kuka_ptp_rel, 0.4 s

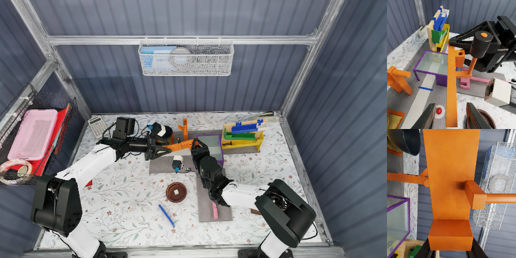R joints 43 94 41 48 29 -94, 386 -60 214, 97 23 -8, 6 12 99, 32. L joints -16 99 73 -21 54 38, 370 58 217, 18 -89 -41, -97 -22 6, 36. Camera -113 -45 925, 63 0 -78, -2 -100 -1

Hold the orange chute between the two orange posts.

R: GRIP(0.0)
L: PTP_REL {A1 -0.05, A2 -0.10, A3 -0.07, A4 0.08, A5 0.00, A6 -0.07}
L: GRIP(35.3)
